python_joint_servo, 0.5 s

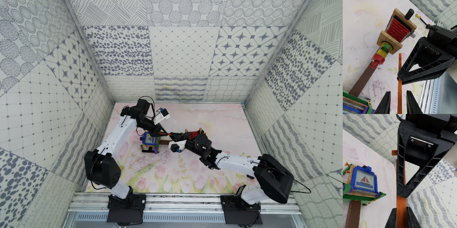R joints 48 88 42 40 -8 -57, 291 64 230, 54 83 -10, 53 -24 82, 12. L joints -15 93 89 -70 44 33, 297 104 245, -2 -74 -67, -82 -37 44, 23. Camera -95 65 906, 62 1 -78, 1 -100 0
right.servo_j([0.836, 1.541, 0.741, 0.695, -0.139, -0.992])
right.gripper.move(0.012)
left.servo_j([-0.267, 1.615, 1.546, -1.214, 0.774, 0.580])
left.gripper.move(0.023)

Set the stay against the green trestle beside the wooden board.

right.gripper.move(0.000)
left.servo_j([-0.293, 1.616, 1.529, -1.183, 0.760, 0.567])
